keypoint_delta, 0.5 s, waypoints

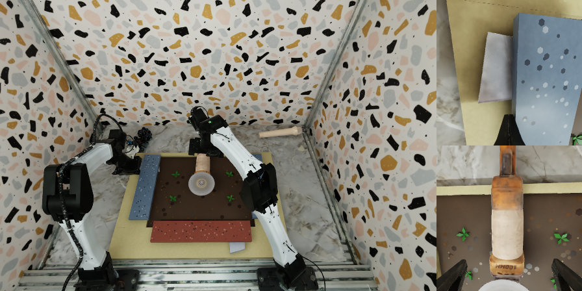R -48 739 565, -12 95 29, 99 13 0, 93. L -351 836 536, 22 95 20, 97 -23 2, 0. Camera 897, 1 77 64, 100 -1 0

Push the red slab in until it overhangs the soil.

R500501500495499499504500501 L502498499508499498500501498
